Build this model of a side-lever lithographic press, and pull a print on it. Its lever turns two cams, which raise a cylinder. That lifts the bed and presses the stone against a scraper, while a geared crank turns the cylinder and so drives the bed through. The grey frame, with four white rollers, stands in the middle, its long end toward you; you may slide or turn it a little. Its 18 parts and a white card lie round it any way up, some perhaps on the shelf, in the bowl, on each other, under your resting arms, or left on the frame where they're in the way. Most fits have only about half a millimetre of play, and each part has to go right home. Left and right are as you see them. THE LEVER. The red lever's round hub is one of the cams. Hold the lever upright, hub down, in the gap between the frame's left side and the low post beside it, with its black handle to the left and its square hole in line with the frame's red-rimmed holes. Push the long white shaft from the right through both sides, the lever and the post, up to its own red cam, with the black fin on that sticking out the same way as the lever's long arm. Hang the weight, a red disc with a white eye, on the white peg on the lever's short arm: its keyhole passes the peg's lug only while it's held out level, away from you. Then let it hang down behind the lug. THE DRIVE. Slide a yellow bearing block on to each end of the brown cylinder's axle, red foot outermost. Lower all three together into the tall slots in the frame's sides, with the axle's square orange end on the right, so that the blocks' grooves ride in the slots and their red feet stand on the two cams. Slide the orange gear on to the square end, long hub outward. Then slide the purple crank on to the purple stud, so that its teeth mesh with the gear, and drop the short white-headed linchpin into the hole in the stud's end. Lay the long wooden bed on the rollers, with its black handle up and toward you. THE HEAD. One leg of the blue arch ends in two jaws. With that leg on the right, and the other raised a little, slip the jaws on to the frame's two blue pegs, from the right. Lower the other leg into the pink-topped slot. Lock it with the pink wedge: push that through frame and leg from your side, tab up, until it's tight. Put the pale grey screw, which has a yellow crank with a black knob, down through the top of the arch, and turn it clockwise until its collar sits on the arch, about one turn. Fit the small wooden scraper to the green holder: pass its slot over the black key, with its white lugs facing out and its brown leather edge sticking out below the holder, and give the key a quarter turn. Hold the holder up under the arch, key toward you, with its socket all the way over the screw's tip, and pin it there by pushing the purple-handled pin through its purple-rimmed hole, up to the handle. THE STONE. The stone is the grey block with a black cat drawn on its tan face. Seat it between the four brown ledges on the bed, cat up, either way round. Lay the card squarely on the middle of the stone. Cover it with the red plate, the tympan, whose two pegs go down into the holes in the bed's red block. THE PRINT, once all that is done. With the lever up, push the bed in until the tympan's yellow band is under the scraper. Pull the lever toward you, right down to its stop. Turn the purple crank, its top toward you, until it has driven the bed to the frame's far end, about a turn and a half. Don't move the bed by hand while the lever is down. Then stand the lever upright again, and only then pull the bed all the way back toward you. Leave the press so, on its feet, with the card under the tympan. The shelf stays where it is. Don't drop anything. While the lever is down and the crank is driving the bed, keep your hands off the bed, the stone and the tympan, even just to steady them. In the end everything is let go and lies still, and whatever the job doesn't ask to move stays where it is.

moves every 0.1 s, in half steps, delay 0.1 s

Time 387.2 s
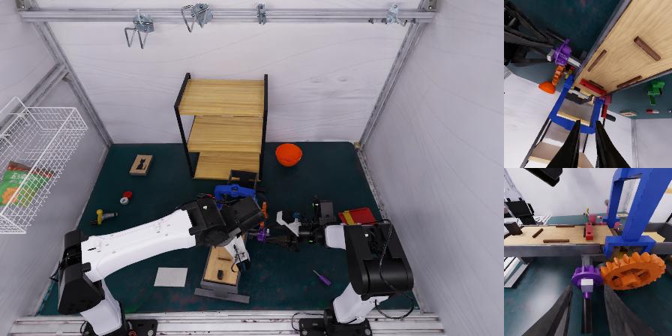C549 R508697357405529512514503599045 L482670350505582557408525471021

R500494498
R500496498
hold
hold
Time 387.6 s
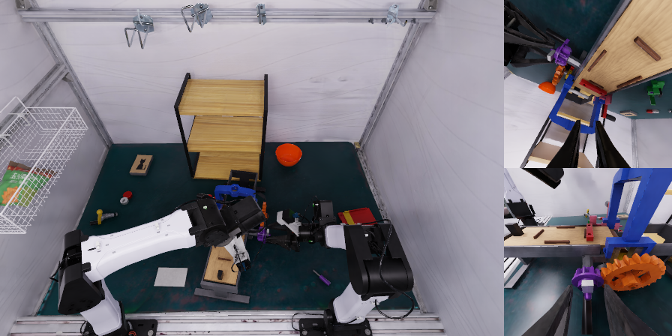C549 R508696357405528512513503599045 L482670350505582557408525471021

hold
R514496489498498500500 L463506499496482499517
R529494475496494499500 L425512495492464500517
R540488486500498498500 L379522494486444501509
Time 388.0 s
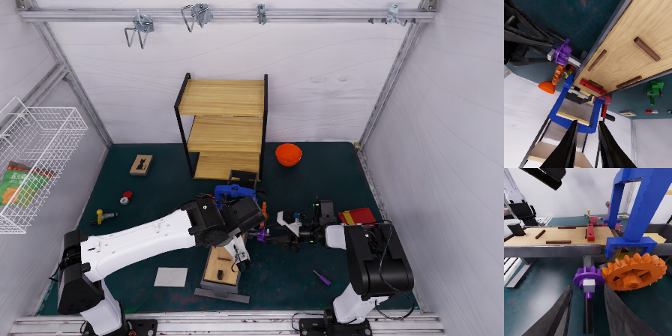C549 R510696356405528511513504599045 L478669350503582556411528464037

R540482503504500499500 L346534493483430506500
R523486501 L332544501481424507500
R509492496 L330548503481424507500
R501498494 L332550511481426505500
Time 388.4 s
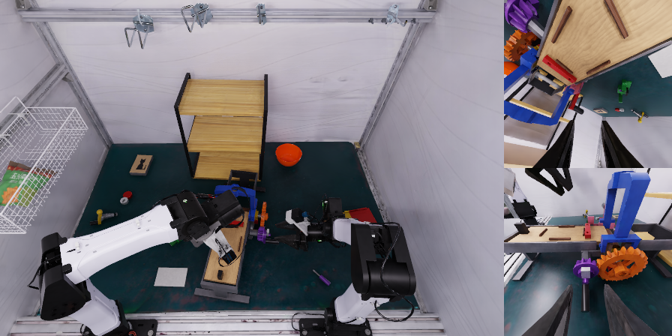C549 R514694356405528513514502599045 L457672352485586549427524436037

L337552514481426505500
L343554521480428503500
L347558524480430503500
R500496502 L350558527482432502500
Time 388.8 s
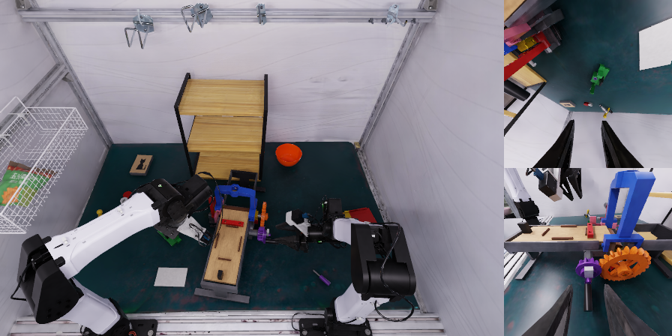C549 R514694356405528512513503599045 L431678359469589533459519411037

R501498504 L355560528482434502500
L360566535480434501500
L361574539478434501500
L367572544479434499500
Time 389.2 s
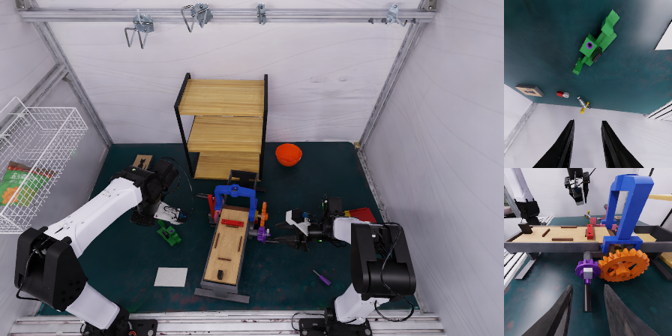C549 R514694356405528512513501599045 L403687367459591509500510401037

L370562549483434498500
L377560554483436498500
L381562553481438498500
L396562545479444497500
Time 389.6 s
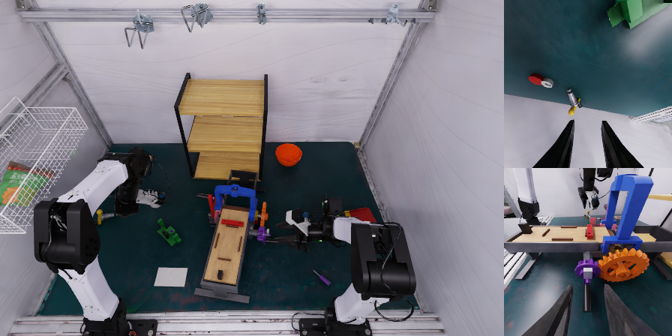C549 R514694356405528512513502599045 L383693379460591494531507405037

L407560534479450497500
L431550522481462496500
L450546514483470496500
L471544492485482495500
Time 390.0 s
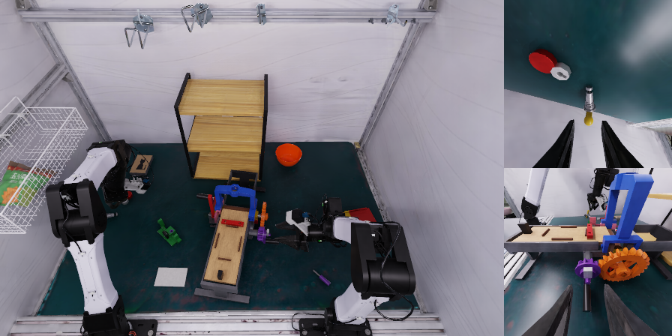C549 R514694356405528512513502599045 L369700389463591484551506414037

L484544477485490495500
L495538468483496496500
L497536472485496497500
L498532476485496497500
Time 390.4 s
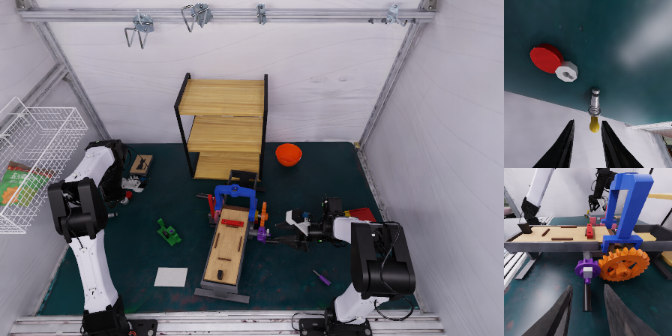C549 R514694356405528512513502599045 L367702390464592483553505415037

L498530476485496497500
L498530476485498497500
L498530476485498497500
L498528476487498497500
L499522480489498498500
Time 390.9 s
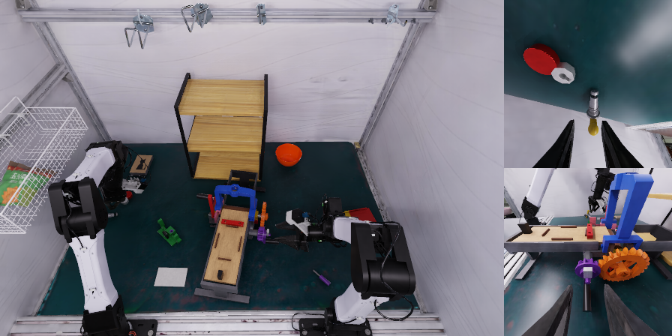C549 R514694356405528512513502599045 L367704388465591479553502416037

L501510487494498499500
L501500496
hold
hold
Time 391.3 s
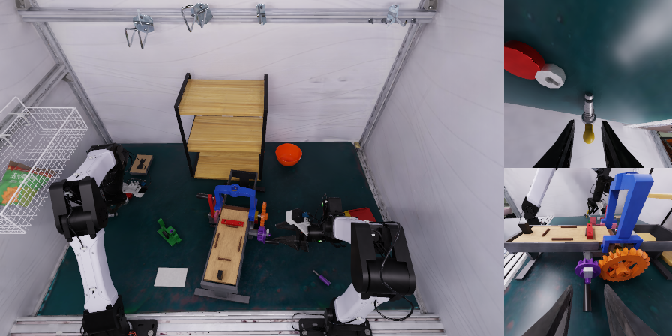C549 R514694356405528512513502599045 L367706386465591476554499416037

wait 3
L493514504504500501500
L485528506
L480542501
L475546500
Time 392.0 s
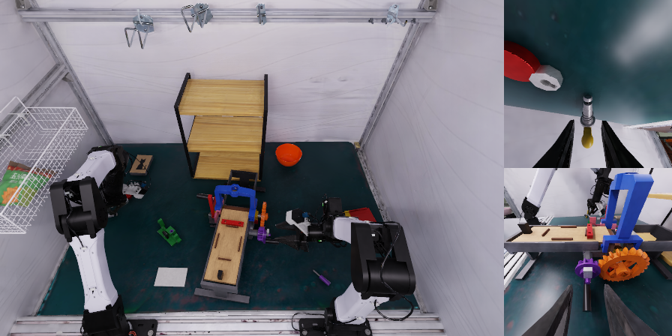C549 R514694356405528512513502599045 L366708386465591476555499417037

L478546493502500500500
L482542492500502500500
L487528497
L492518502
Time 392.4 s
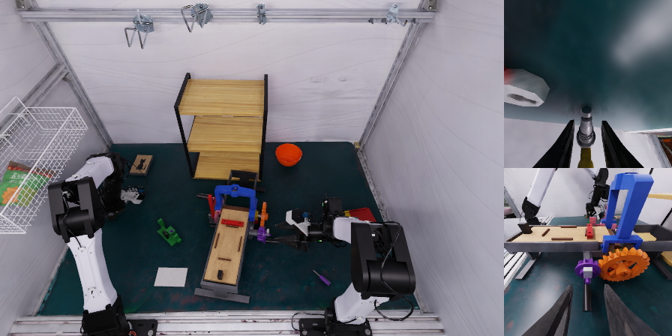C549 R514694356405528512513502599045 L364714383466591474557498418037

L493510506
L495506503
L496506501
L496506501
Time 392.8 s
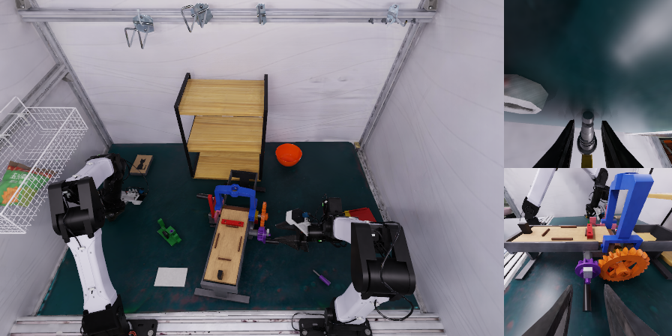C549 R514694356405528512513502599045 L364715384466591475556498417037

L496504501
L494500501
L496500501
hold
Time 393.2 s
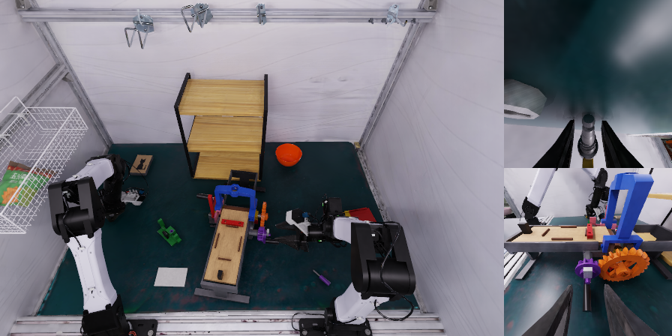C549 R514694356405528512513502599045 L363716384466591476555498417037

hold
hold
hold
L500500500500500500462
L500502500500500500462
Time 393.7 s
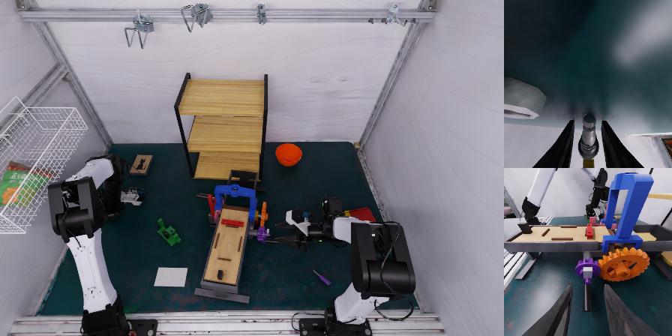C549 R514694356405528512513502599045 L363716384466591476555499417019

L500500500500500500482
L500500500500500500481
L500500500500500500481
hold
L503494495500496498490
L506486492500494498490
L526468498509478494490
L548450503518462488490
L575434515530442480490
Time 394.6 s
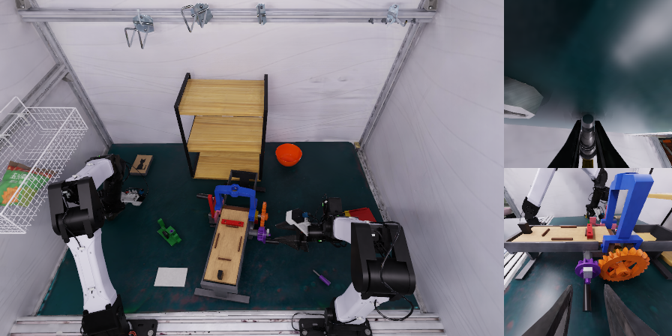C549 R514694356405528512513502599045 L364715383469591474561498420019

L594420525540428476490
L614414529543418473490
L622414529544412469490
L627418523538406462490
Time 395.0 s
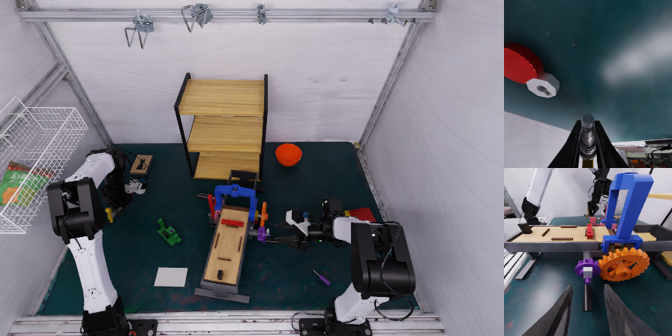C549 R514694356405528512513502599045 L379706387488598484587502450019

L630420520533402457490
L633422516523400451490
L637422513516400447490
L639420504507402443490
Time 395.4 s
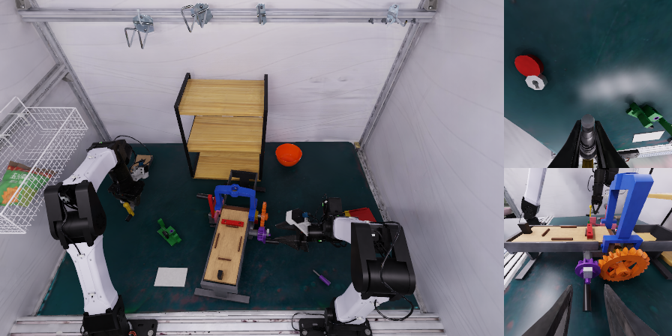C549 R514694356405528512513502599045 L394699389509599495599490487019

L640418500500404440490
L639412496491406436490
L638406494487410435490
L636402492478414433490
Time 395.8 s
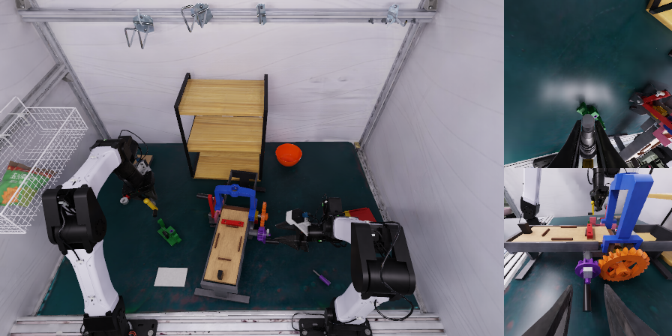C549 R514694356405528512513502599045 L412691388535594501589467531019

L633398487471416431490
R500500498496500501500 L629394482463422431490
R501502496494502499500 L625392474456428428490
R494474499489502498486 L622388467450434430490
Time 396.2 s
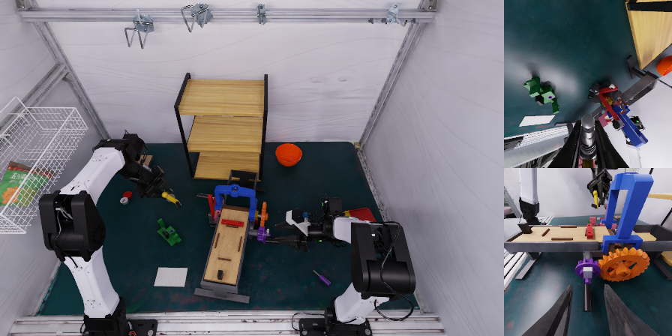C549 R514694356405528512513502599045 L430681385559581503558455568019

R484448502487502499486 L616388460444440429490
R471410509491502496492 L609388456438448430490
R462388513494502493500 L601388451434456431490
R444374515496504491500 L588396448434466438490
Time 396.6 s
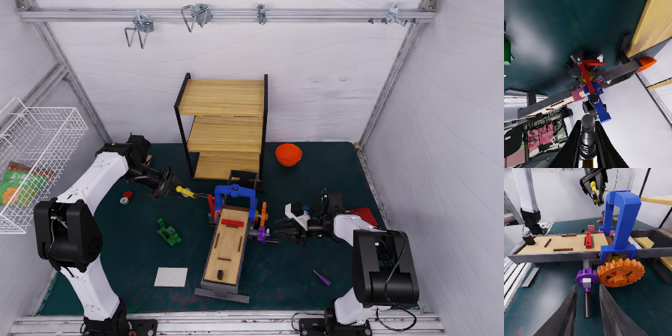C549 R511683358405528511513505599032 L445671377578562501524468591019

R433372520495506489500 L577402445435474441490
R419376521495506489500 L560418451452484454490
R414378529497508488500 L546432458465490465490
R406382530500508490500 L528442473481496474490
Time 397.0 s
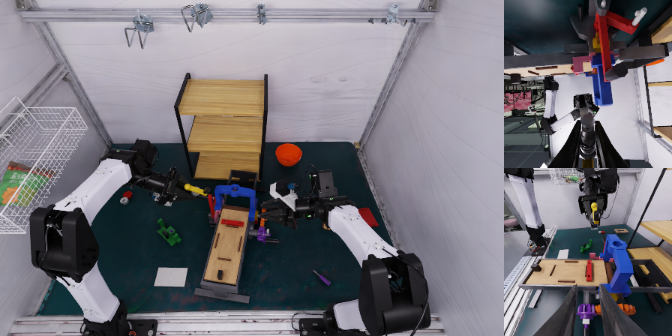C549 R498661360405531508509503600032 L454664370588547496509492599019

R401386534502508489500 L519450483493498479490
R396416537504508491500 L514456489498500484490
R395448541506508492500 L512460489501502485490
R418496534503508493500 L512458489503502487490
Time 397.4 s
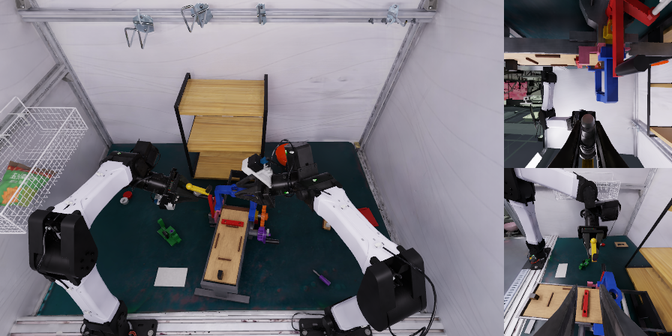C549 R478644363406534504505500600032 L455663369590543495507497600019

R438518531505508495500 L510458489505502486490
R458518524508508498500 L510464491505502488490
R465508517508506500500 L507472494504502491490
R477498514511506502500 L504488499
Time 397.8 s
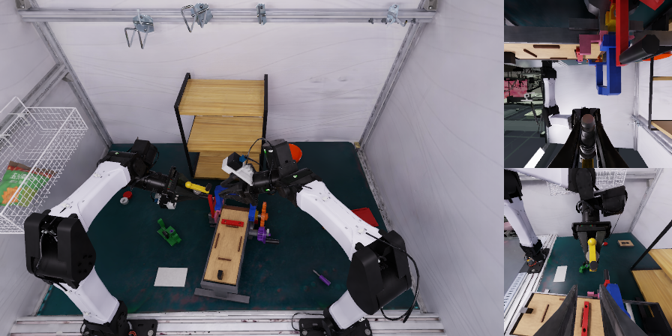C549 R472648365407536504505502600032 L456659368592539495507495600019

R484496512509506502500
R491494514509506502500
R491494513509506502500
R493496512508506500500
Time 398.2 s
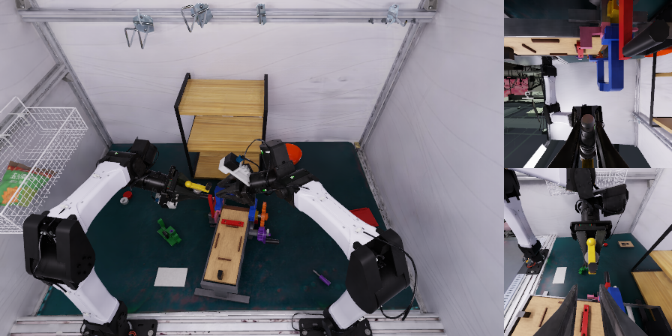C549 R471648365407536504505501600032 L456658368592538495508495600019

R493496512508506500500
R494498510506504501500
R496498507506504501500
R497500503 L500504502
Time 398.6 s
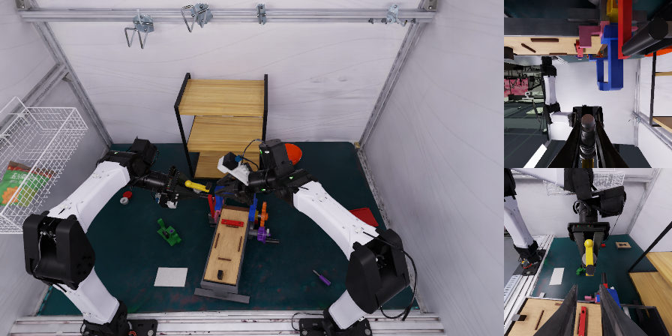C549 R470647366407535507507498600032 L456658368592538495508494600019

L500504500
L500504502
L500504500
L500504500
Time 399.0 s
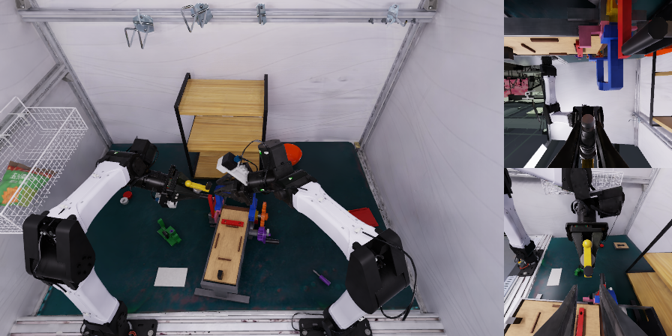C549 R470648367407536508508497600032 L456658368592538495508494600019

L500504500
L500504500
L500504500
L500504500
R484496504502498500500 L500504500
R467496508506500499500 L500504500
R457502508504498499500 L500504500
R453504511
R470498513
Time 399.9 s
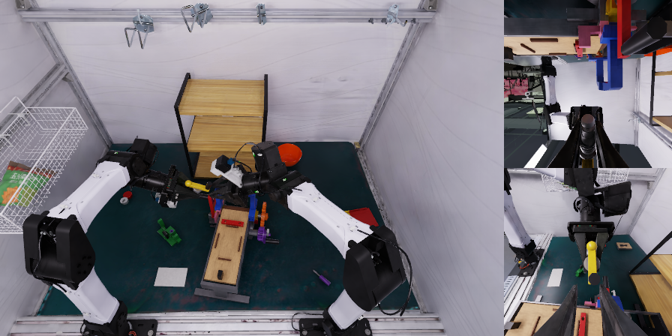C549 R464651366407537506505498600032 L457658368592538495508494600019

R483490514
R491482514505502503500
R495484514
R495484512
